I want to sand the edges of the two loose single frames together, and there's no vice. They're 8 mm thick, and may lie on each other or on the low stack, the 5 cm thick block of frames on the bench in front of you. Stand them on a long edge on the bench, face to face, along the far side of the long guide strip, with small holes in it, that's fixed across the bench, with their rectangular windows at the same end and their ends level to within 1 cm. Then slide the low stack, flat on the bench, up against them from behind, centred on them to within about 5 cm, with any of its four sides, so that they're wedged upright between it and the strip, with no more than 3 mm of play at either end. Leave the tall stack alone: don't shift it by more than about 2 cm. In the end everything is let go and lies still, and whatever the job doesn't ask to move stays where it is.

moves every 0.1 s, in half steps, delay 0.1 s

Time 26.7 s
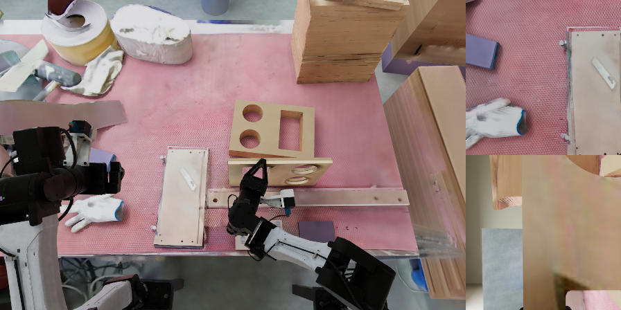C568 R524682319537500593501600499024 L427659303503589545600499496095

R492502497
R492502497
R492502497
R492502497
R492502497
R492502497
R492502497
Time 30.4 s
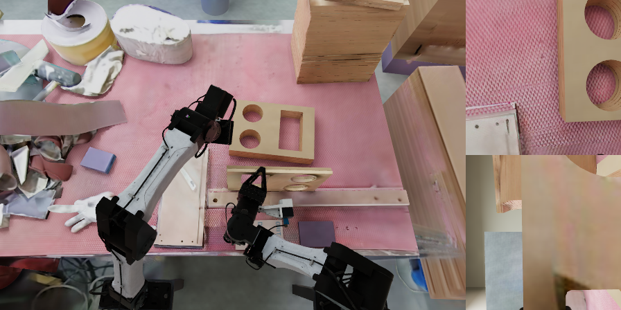C568 R523682313539500592500600500024 L494691347511590542599494486065

R508504493496496495490 L556532545500494503500
R508504493496496495490 L521522519498494506500
R508504493496496495490 L502514504498494506500
R508504493496498495490 L489514494495494506500
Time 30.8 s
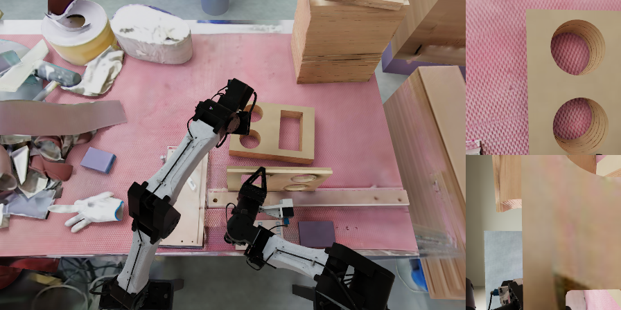C568 R523682313538500593500600500024 L505695355513589544599492486064

R509504494496500495490 L491512496495496506500
R509504494498500493490 L492512497498496506500
R509504494 L494510498498496506500
R509504494498500493490 L493510500498496506500
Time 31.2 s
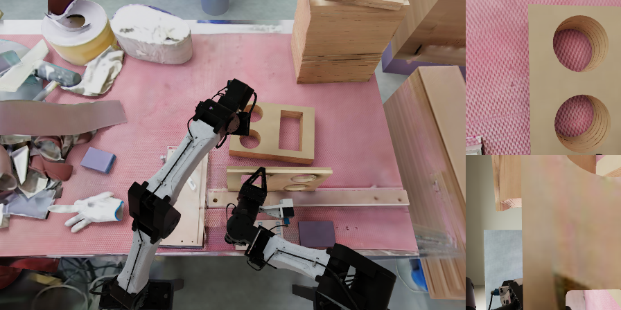C568 R523682313537500593500600500024 L504695355513589543599493486064

R508504496498500493490 L494510501499496504500
R508504496498500493490 L494510501499496504500
R508504496498500493490 L494510501499496504500
R508504496498502493490 L494510501499496504500
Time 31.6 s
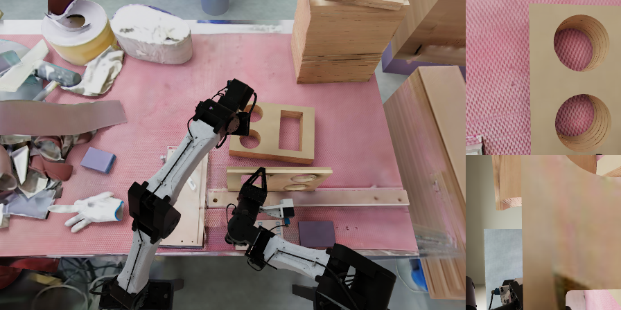C568 R523682313537500593500600500024 L504696355512589543599493487064

R508504496498502493490 L494510501
R508504496498502493490 L494510501499496504500
R508504496498502493490 L496510499
R508504496498502493490 L497510500
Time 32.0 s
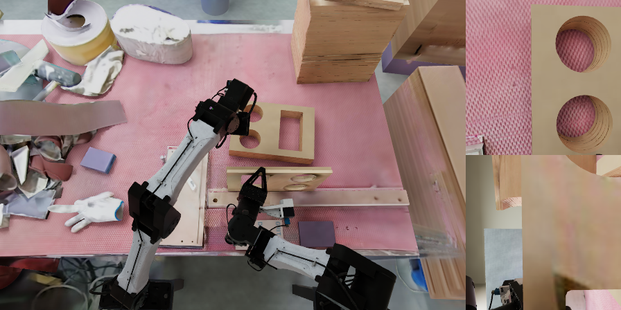C568 R523682313537500593500600500024 L504695355512589544599493487064

R508504496498502493490 L498510499
R508504496498502493490 L500510497
R508504496498502493490 L500510497
R508504496498502493490 L501510498
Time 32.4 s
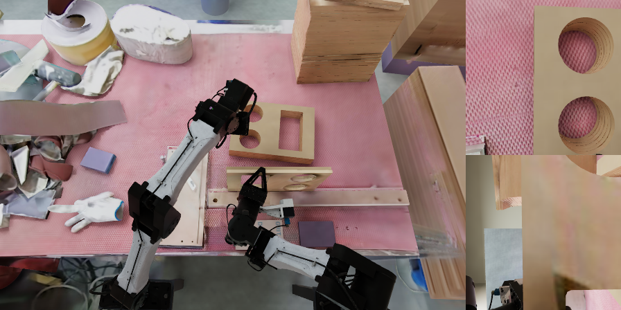C568 R523682313537500593500600500024 L504695355511589544599494488064

R508504496498502493490 L501510498
R508504496496502495490 L501510498
R508504499496504495490 L501510498
R508504499496504495490 L501510498
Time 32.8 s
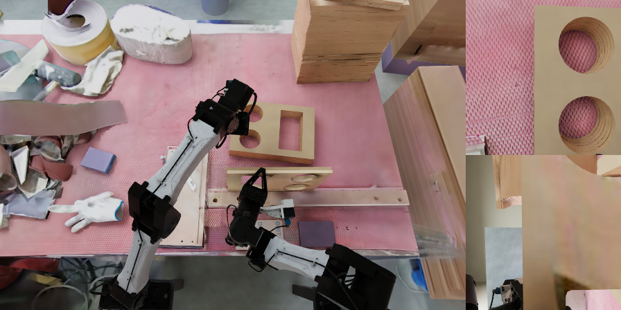C568 R523682313536499593500600501024 L503696355511589544599494488064

R508504499496504495490 L501510498
R508504499496504495490 L501510498
R508504499496504495490 L503528500494502505500
R508504499496504495490 L506548499490502507500
R508504499496504495490 L507576500486502509500
R508504499496504495490 L506592499482502511500
R508504499496504495490 L507588498482502511500
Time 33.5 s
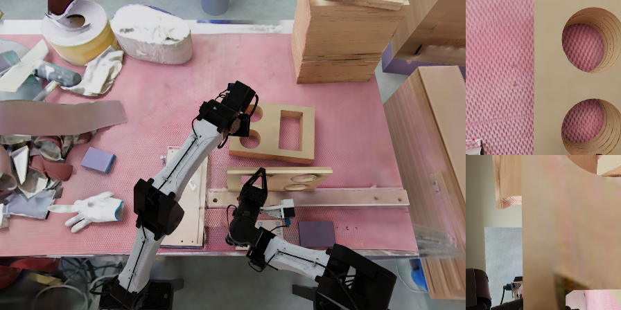C568 R523682313536500593500600501024 L504701355509591541599496489064

R507504498496504495490 L507558498487502508500
R507504498498504496490 L505544496492502504500
R507504498498504496490 L504534495495502504500
R507504498498504496490 L504536495
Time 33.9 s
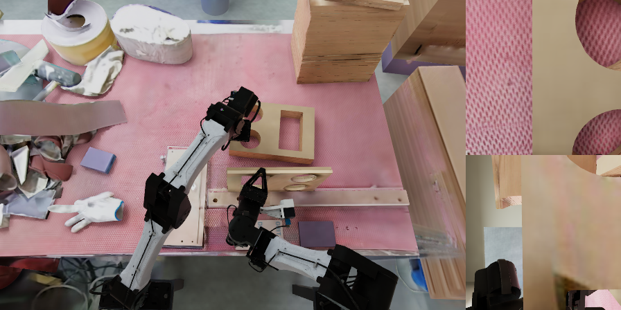C568 R523682312536500593500600500024 L504713356504594534599500489064

R507504498498504496490 L505542496
R508504499498504496490 L505542496496502502500
R507504498498504496490 L506528502
R507502498498504496490 L506524502
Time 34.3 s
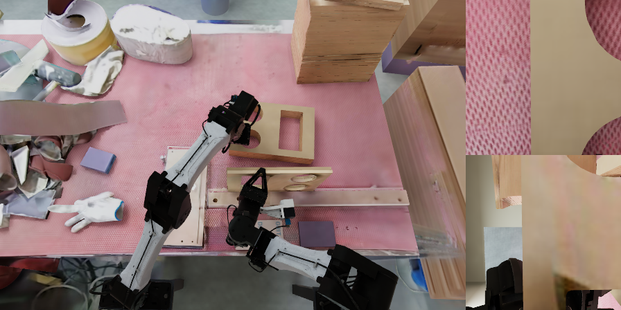C568 R523682312536500593500600500024 L504717355503595532599501488064

R507504498498504496490 L503532500
R507504498498504496490 L502534497
R508504499498504496490 L503526500
R507504498498504496490 L504518501
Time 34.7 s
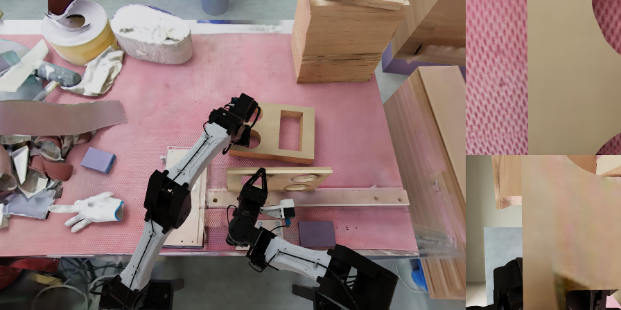C568 R523682312536500593500600500024 L504721355503595532599501488064

R507502498498504496490 L503514500
R507504498498504496490 L503508500
R507504498498504496490 L503506500
R508504499498504496490 L502506497
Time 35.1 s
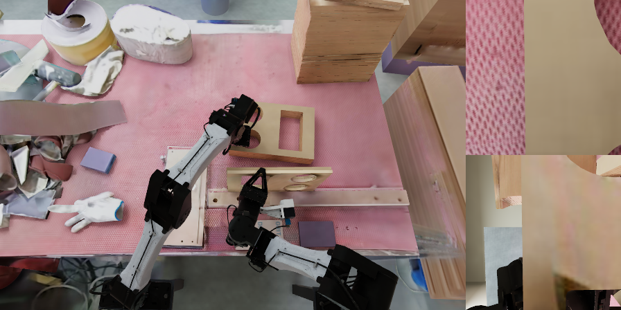C568 R523682312536500593500600500024 L505722355503594533599500488064

R508504499498504496490 L502506497
R507504498498504496490 L502506497
R507504498498504496490 L502506497
R508504499498504496490 L502506497
R507504498498504496490 L502506497
R507504498498504496490 L502506497
R506504499498504496490 L502506497
R507504498498504496490 L502506497
R507504498498504496490 L502506497
R507504498498504496490 L500506497
R508504499498504496490 L500506497
R508504499498504496490
R506504499498504496490
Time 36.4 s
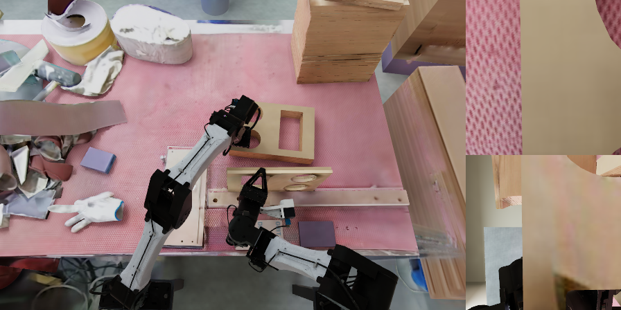C568 R523682312536500593500600500024 L505723355503595532599501488064

R507502498498504496490
R508502499498504496490
R506504499498504496490
R506504499498504496490
R507502498498504496490
R508504499498504496490
R506504499498504496490
R506502499498504496490
R507504498498504496490 L500498500498500499460
R507502498498504496490 L500498500500500500460
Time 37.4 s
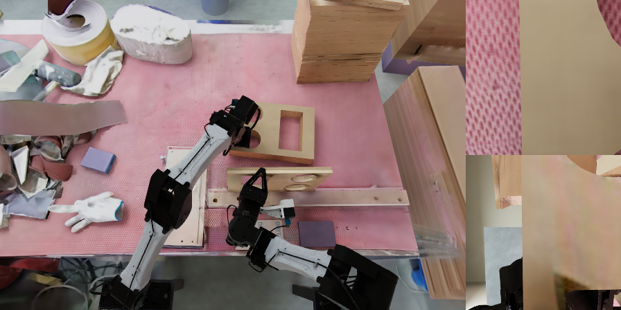C568 R523682312536500593500600500024 L505723355504595532599500488055

R507504500498504496490 L494498501499498502460
R507504500498504496490 L491500496496504505465
R507504498498504496490 L489500494495504506466
R506504499498504496490 L492500494495506506466
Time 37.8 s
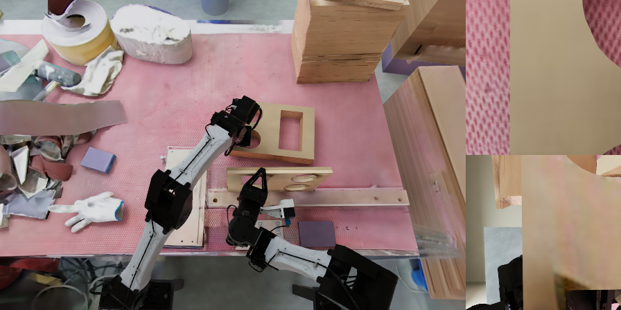C568 R523682312536500593500600500024 L507723356505594534600498490035

R506504499498504496490 L488506456483518512490
R506504499498504496490 L485510421468530519490
R508502499498504496490 L479512399460536523490
R506504499498504496490 L473512377451542525490
R506504499498502496490 L472512368448544526490
R506504499 L470512361444546528490
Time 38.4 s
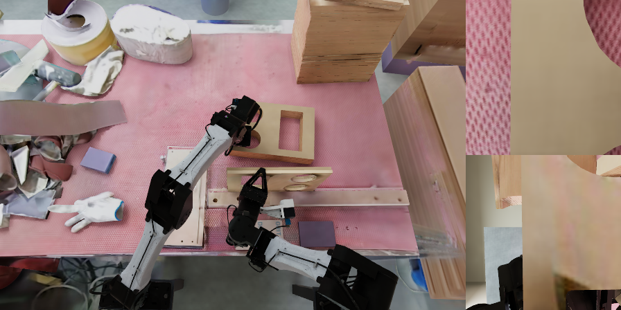C568 R523682312536500593500600500024 L506723355505594533600498490035

R506504499 L465510345438546528490
R506502499498504496490 L458508330433544529490
R506504499498504496490 L454506319429542531490
R506502499 L451504313427538530490
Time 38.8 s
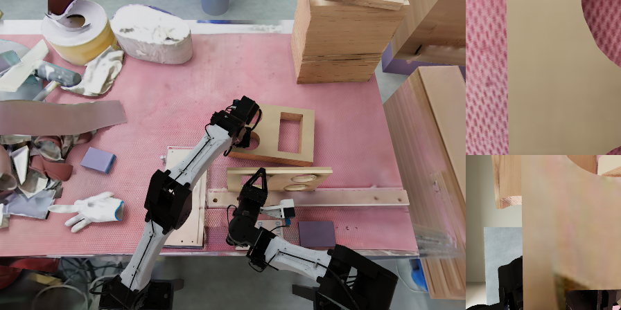C568 R523682312536500593500600500024 L506723354504595531599500487035

R506504499 L450502311425536529490
R506502499 L450500309425532529490
R506502499 L448498310424530528490
R504504501 L448496307424530528490
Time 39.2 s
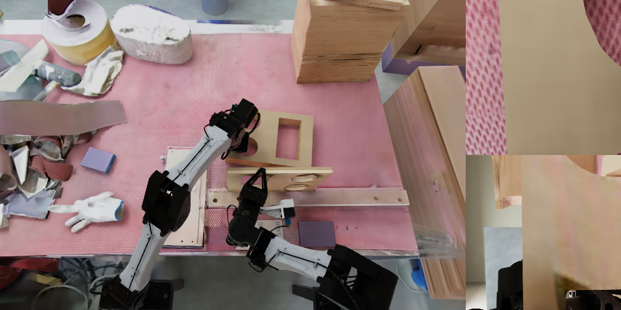C568 R523682312536500593500600500024 L503723348502597524599502485033

R504504501 L446494303421528528490
R504502501 L442492298418526528490
R506504499 L442488295417526527490
R506504499 L442486292417524527490
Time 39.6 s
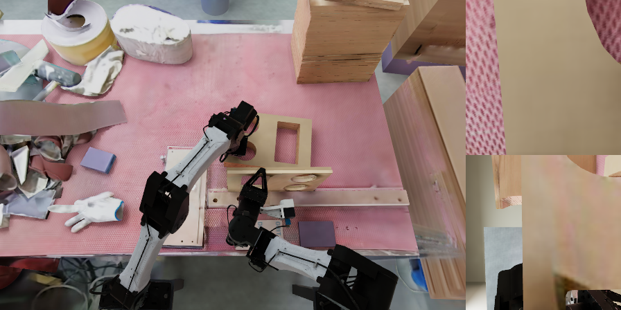C568 R523682312536500593500600500024 L502723344501598520599502485033

R506502499 L440484291414522527490
R500500500500500500490 L500500500500500500490
L500500500500500500490
hold
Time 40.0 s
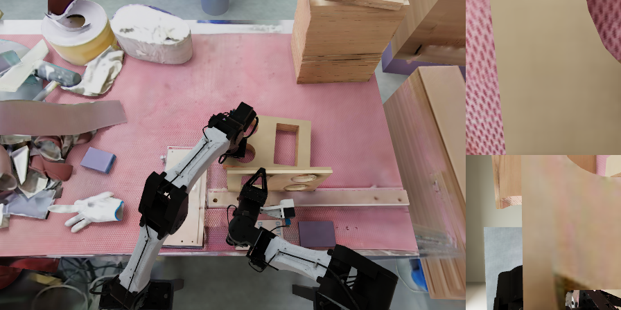C568 R523682312536500593500600500024 L501723342500598517599502485033

L499500494
L484500458483508509490
L468500420467516517490
L459498399457520523490
L449494376449524527490
L445494368445526529490
L441492360441526531490
L435490348436526532490
L430486334432524534490
L426484326428522536490
L421482317425520536490
L420480311422518536490
L420480308419516537490
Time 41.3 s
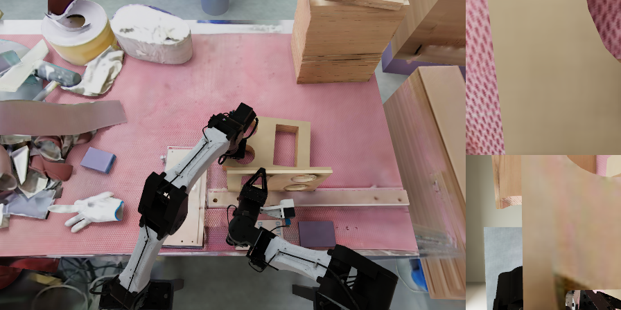C568 R523682312536500593500600500024 L501723340499599515599503485033

L420478308419514537490
L418476307418512536490
L416474303418510536490
L417472302418510536490
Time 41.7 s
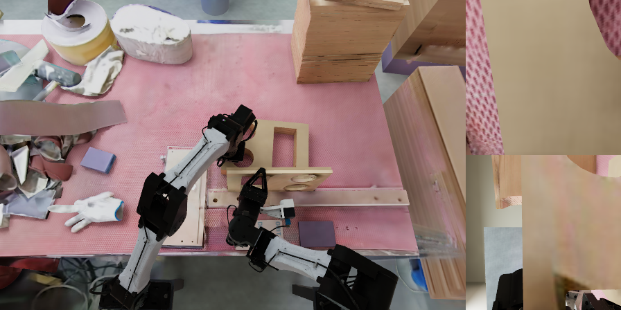C568 R523682312536500593500600500024 L499723336498599510599504486033

L414470312421502535490
L410470321425496536490
R504484501506502512490 L417470329427488533490
R509466502513506525490 L420470334430480530490
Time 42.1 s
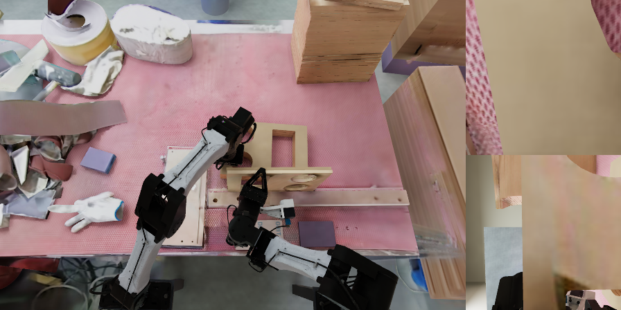C568 R523682312536500593500600500024 L498723333497600507599503488032

R510466500512506524490 L417468332427478533490
R511466498511508521490 L413466323423478535490
R512466497510508520490 L432464308418486528490
R514466495508508519490 L450462291412496523490
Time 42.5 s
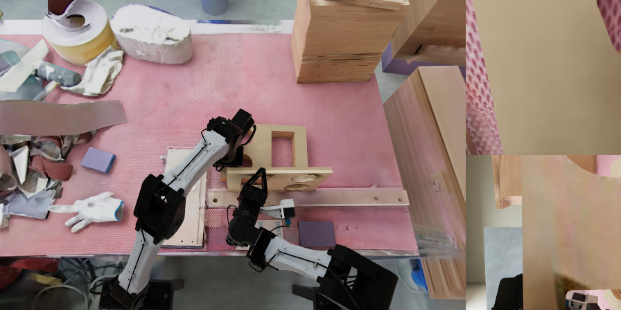C568 R523682312536500593500600500024 L498723330498600503600502491032

R514468495509508517490 L462460283410502519490
R514468495509510517490 L472456278407508517490
R511468496509508517490 L471456287410510517490
R512468497509508517490 L469456296412512516490
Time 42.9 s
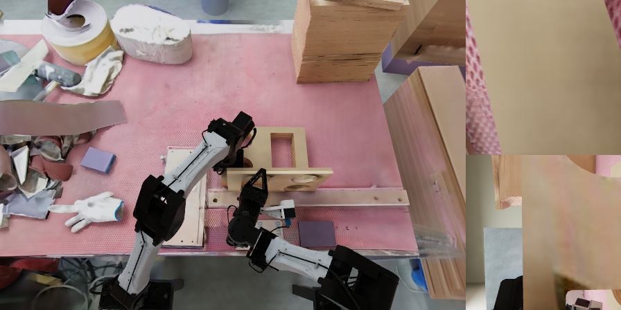C568 R523682312536500593500600500024 L499723326498600498600502496032

R512468497509508517490 L470456304416524514490
R512468497509508517490 L472456303416534512490
R512468497509508517490 L473456301416542512490
R512468497509508517490 L474458299416550512490
R512468497509508517490 L475458298416550512490
R512468497509508517490 L474460299414548510490
R510474500509508517490 L471468297412544513490
R507480500509506517490 L469476296411540515490
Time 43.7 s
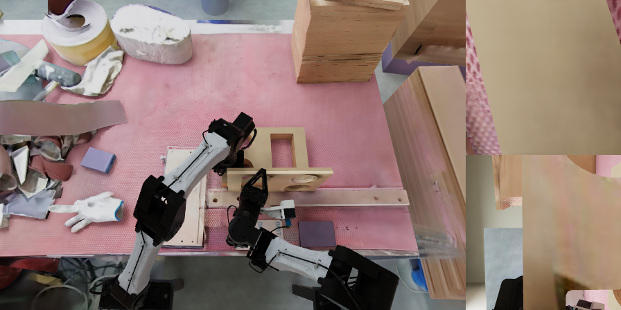C568 R523682312536500593500600500024 L499723325498600497600502497032

R505484504508502519490 L473490347432528514490
R501486506508500519490 L477504397453518509490
R496500505502498507490 L480504440470508507490
R492510504498496496490 L485504481488500503490
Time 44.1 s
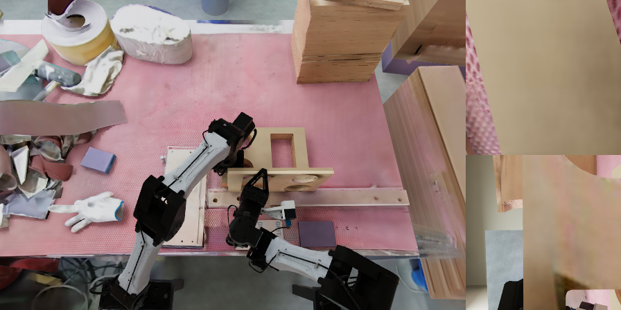C568 R524682312537500593499600501024 L499723325498600497600502497032

R492510504498496496490 L486502479488500503490
R493510502 L484504478488502503490
R493510502 L488504476488502503490
R493508502 L488504476488502503490
R493510502 L488504476488502503490
R493510502 L488504476488502503490
R493508502 L488504476488502503490
R493510502 L488504476488502503490
R493508502 L488504476488502503490
R493508502 L489504474488502503490
R492522504498494496490 L492492454480506503490
R490536503496494495490 L495482434475508503490
R493542500496494492490 L488476403462510507490
R496546499494496491490 L479470376450510510490
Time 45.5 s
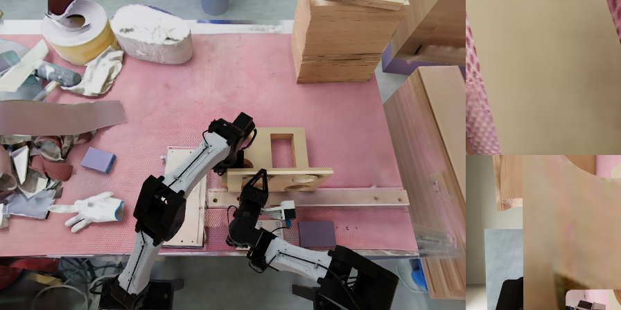C568 R524682312537500593500600500024 L499723325498600497600502497032

R497546498493498490490 L474466352438510513490
R500546497492498487490 L469462329428510516490
R501546496492500487490 L466458313421510518490
R501546496492500487490 L462454298414510520490
R501548496491500486490 L461454300415510519490
R501548496491500486490 L461454300415510519490
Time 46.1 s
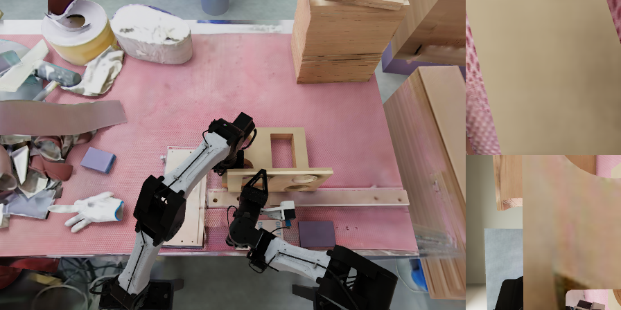C568 R523682312537500593500600500024 L499723325498600497600502497032

R501546496492500487490 L462460298414518520490
R501546496492500487490 L464466297411528521490
R501546496492500487490 L464472297411532521490
R501548496491500486490 L462480298411536521490
R500546497492498487490 L470492347432528516490
R497544500494498491490 L479502399456520512490
R496542502495496494490 L486502442472512507490
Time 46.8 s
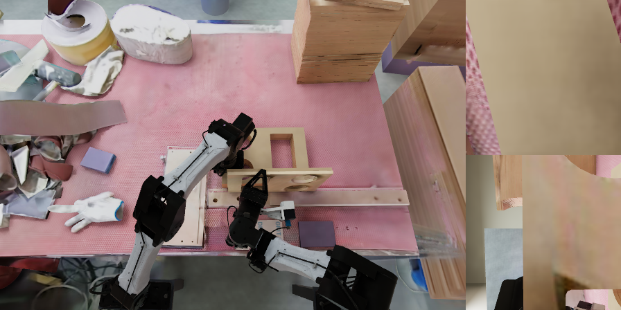C568 R523682312537500593500600500024 L499723325499600497600501498032

R495540504495496496490 L492502484490504503490
R495540504495496496490 L492502484490504503490
R495540504495496496490 L492502481490506503490
R495540504496496495490 L492502481490506503490
R495540504496496495490 L493502480490506503490
R495540504495496496490 L493502480490506503490
R495540504496496495490 L493502480490506503490
